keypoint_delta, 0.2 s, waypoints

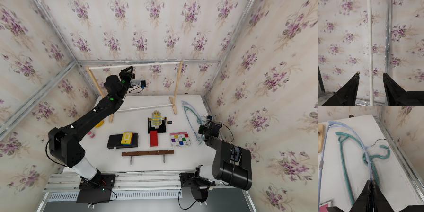R 358 731 399, 16 64 75, 97 3 -23, 7. L -163 351 572, 26 -17 95, -4 98 19, 52. Camera 791, 1 77 64, 100 -1 0

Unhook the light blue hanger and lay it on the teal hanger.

R503507506513492503500490507 L500501503501497500501506502
